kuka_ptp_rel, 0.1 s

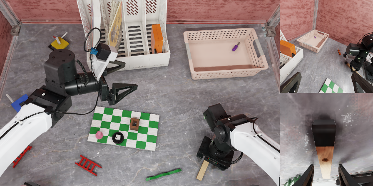R joints 17 82 37 -56 -12 45, 138 -228 17, -23 13 -96, -48 -88 0, 45. L joints -20 83 57 6 46 1, 337 40 259, 33 -91 -26, -89 -39 24, 93. Camera 12 -6 847, 42 1 -91, 2 -100 -1

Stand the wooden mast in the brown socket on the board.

R: GRIP(41.1)
L: GRIP(94.2)
